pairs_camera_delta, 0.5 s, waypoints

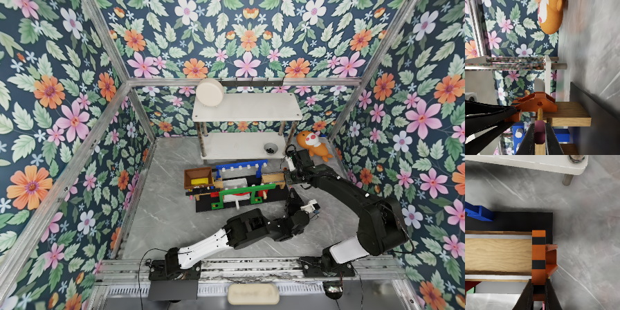R 273 106 917, -9 16 98, 99 -12 11, 12. L 292 176 924, 11 -78 62, -2 62 78, 12. Camera 908, 0 -63 -78

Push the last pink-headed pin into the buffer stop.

R: position x=-3 y=+1 z=+1 rotation rx=-0.6 ry=+0.7 rz=+0.8 grip=-12 | L: position x=+1 y=-3 z=+2 rotation rx=-0.1 ry=+0.3 rz=+0.4 grip=-12
